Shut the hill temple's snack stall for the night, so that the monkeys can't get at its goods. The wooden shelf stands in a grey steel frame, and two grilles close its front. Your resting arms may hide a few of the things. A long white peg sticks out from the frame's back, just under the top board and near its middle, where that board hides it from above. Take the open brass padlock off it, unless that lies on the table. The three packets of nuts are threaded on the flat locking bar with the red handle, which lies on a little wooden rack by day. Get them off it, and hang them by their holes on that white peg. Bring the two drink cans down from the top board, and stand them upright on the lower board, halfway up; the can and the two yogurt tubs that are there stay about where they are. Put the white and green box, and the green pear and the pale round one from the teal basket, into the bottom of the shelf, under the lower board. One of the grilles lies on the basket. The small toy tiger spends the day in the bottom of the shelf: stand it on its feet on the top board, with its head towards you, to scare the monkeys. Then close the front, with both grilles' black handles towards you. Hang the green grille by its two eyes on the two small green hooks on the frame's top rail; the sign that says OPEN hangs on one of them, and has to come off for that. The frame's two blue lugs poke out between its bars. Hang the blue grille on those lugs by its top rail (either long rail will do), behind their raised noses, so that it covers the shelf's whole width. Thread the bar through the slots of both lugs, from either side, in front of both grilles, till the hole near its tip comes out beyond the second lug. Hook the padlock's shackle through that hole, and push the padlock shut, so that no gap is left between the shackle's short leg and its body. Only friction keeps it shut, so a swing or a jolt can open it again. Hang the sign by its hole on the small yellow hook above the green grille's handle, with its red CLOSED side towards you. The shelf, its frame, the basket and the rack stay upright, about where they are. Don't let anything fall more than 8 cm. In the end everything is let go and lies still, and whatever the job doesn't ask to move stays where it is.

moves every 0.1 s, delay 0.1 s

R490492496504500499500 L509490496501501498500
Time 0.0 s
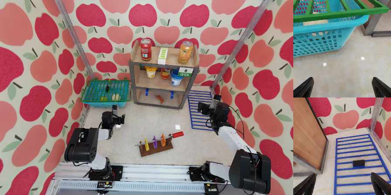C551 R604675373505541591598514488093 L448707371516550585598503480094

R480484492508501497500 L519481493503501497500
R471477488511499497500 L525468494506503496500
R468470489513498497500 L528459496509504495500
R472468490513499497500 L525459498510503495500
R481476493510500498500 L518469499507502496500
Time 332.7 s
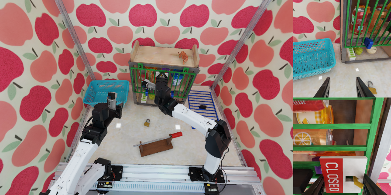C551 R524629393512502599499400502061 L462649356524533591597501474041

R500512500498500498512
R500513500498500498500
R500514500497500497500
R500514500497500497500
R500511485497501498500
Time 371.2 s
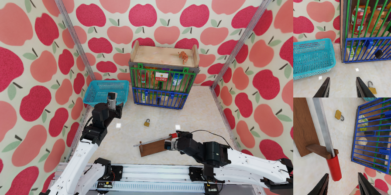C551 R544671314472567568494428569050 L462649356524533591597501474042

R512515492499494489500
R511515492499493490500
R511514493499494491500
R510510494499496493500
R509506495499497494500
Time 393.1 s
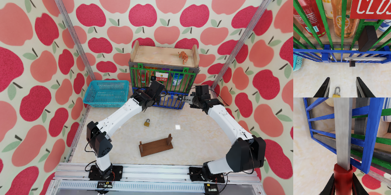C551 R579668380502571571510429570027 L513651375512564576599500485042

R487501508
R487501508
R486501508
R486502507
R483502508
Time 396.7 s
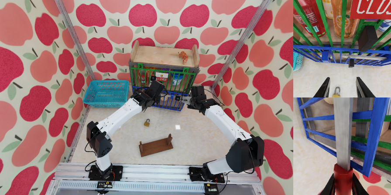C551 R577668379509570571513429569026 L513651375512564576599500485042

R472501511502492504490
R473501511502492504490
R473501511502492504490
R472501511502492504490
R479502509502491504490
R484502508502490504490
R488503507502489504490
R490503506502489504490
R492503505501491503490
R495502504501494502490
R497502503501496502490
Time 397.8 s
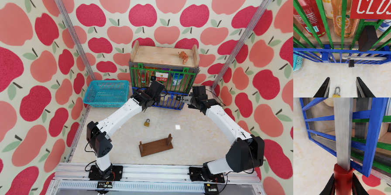C551 R577668380505570571511428569026 L513651375512564576599500485042

R500502503501497502490
R500502503501497501490
R500502503501497501490
R500501502501497501490
R500501502
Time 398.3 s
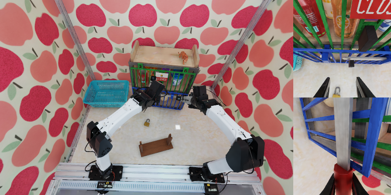C551 R577668380504570572511428569026 L513651375512564576599500485042

R499501502
R499501502
R499501502
R499501502
R499501502
hold
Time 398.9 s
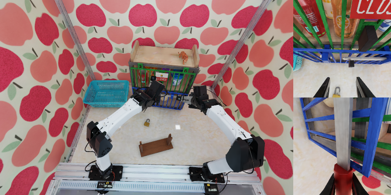C551 R578668380503570572510428569026 L513651375512564576599500485042

hold
hold
hold
hold
hold
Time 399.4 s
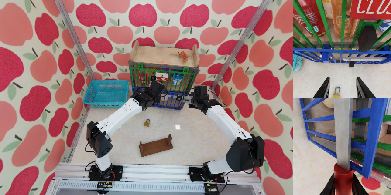C551 R578669381502569572510428569026 L513651375512564576599500485042

R494501500499501500490
R489501502498502500490
R488501503498502500490
R487500503498502501490
R484501504
R481501505
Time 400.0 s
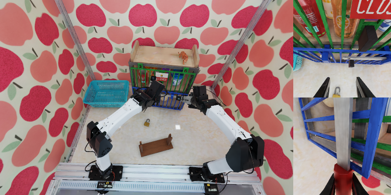C551 R577668380504569572511428569026 L513651375512564576599500485042

R481501506
R479501506499500502490
R477501507
R474501507501498502490
R472501509501496502490
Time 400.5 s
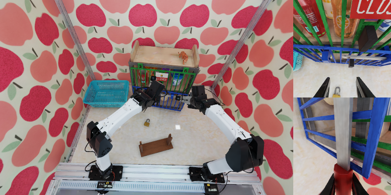C551 R577668379509571570512429570026 L513651375512564576599500485042

R472501509501495503490
R472501509501494504490
R472501509501494504490
R472501509501494504490
R472501509501494504490
R472501509501494504490
R472501509501494504490
R472501510501494504490
R479501508502493504490
R486501507502492504490
R491501505502492504490
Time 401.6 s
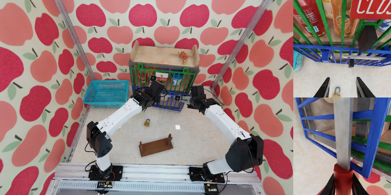C551 R577668379510570571512429569026 L513651375512564576599500485042

R495500504502492504490
R500500501502493503490
R505499499501495501490
R510498496501497501490
R514497494
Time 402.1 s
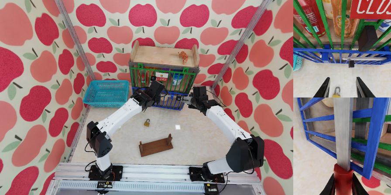C551 R578669381503568573510427568026 L513651375512564576599500485042

R511497493
R506497495
R494496498500500500490
R487494499
R483496499499501500490
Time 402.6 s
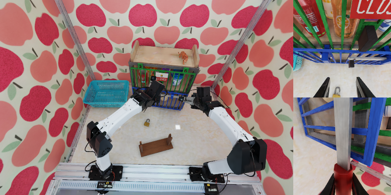C551 R581668380503568573510427568026 L513651375512564576599500485042

R481498499
R478498500
R477499501
R479499502497499501490
R480500502497498502490
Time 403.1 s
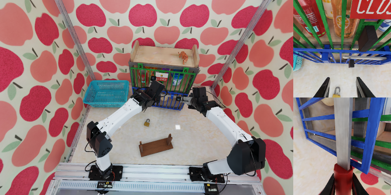C551 R577668379507567574511426567026 L513651375512564576599500485042

R478500503498497502490
R476500504498496502490
R473500505499496502490
R473500506499495503490
R473501507499494503490
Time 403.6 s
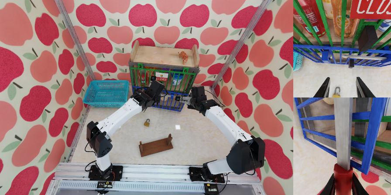C551 R577667378510569572512427568026 L513651375512564576599500485042

R473501507500494503490
R471501509500494503490
R470502512500495502490
R470502512500494503490
R470503511500494503490
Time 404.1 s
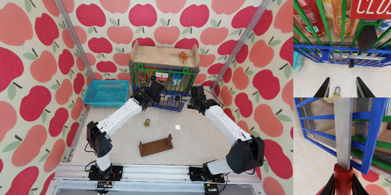C551 R577667378511569571512428568026 L513651375512564576599500485042

R469503511501493504490
R470502511501493504490
R469503511501493505490
R469503511501493505490
R469502511501493505490
R469503511501493505490
R477503510501491505490
R485503510502489505490
R492503509501489504490
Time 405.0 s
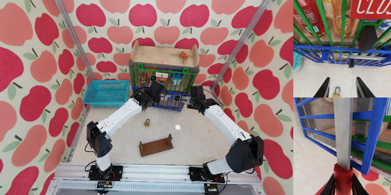C551 R577667379511569571511428568026 L513651375512564576599500485042

R498503507501490504490
R498502504501493503490
R502500501501496501490
R505499499500499501490
R505499498
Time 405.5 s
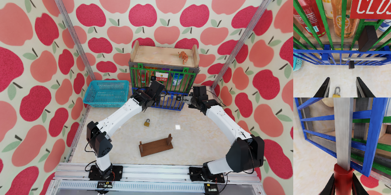C551 R577668381504568573509427568026 L513651375512564576599500485042

R508498495499502500490
R510497494499505499490
R510497493499506499490
R507498492499506499490
R503499492499506499490
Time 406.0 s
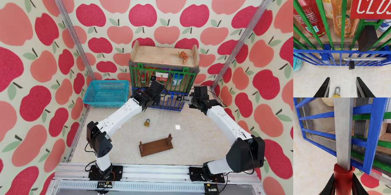C551 R579668380504569573509427568026 L513651375512564576599500485042

R501499492499506500490
R502500493499506500490
R501500493499506500490
R501500494499505500490
R501500495499504500490
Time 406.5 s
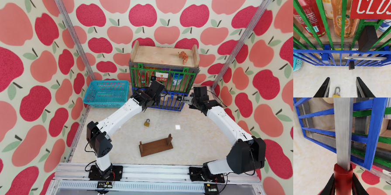C551 R579668379507569572511427568026 L513651375512564576599500485042

R501500496499504500490
R501500496499503500490
R501500496499503500490
R501500496499503500490
R501500496499503500490
R501500496499503500490
R501500496499503500490
R501500496499503500490
